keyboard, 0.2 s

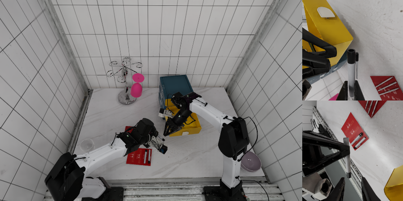R 89 736 388, -56 73 -39, 55 68 48, 29. L 31 752 395, 51 68 52, -48 73 -49, 9. Camera 906, 0 77 64, 100 -1 0

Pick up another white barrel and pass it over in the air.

R> a4 f4 s3 L> w1 x9
